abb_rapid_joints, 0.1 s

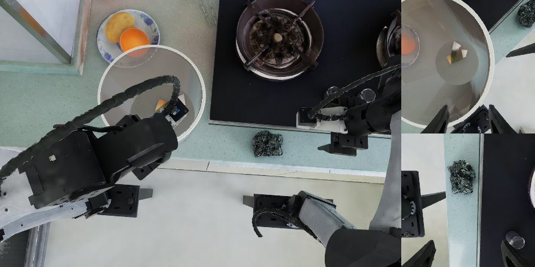R joints -17 77 70 -89 -16 -108, 193 -272 168, -1 29 -96, 100 0 -1, 80. L joints -61 63 74 -81 -14 -12, 139 93 235, 38 -18 -91, -70 -70 -15, 50. Camera 49 -9 816, 18 1 -98, 7 -100 0
T_ROB_R: MoveAbsJ [-17.3,76.9,69.9,-88.5,-15.8,-107.9], vmax, fine, tool0;
T_ROB_R: g_MoveTo 79.6;
T_ROB_L: MoveAbsJ [-60.8,63.1,74.1,-80.6,-14.0,-11.9], vmax, fine, tool0;
T_ROB_L: g_MoveTo 49.9;

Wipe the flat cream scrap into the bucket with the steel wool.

T_ROB_R: g_MoveTo 79.9;
T_ROB_L: MoveAbsJ [-60.3,62.3,73.8,-81.2,-13.8,-10.4], vmax, fine, tool0;
T_ROB_L: g_MoveTo 50.3;
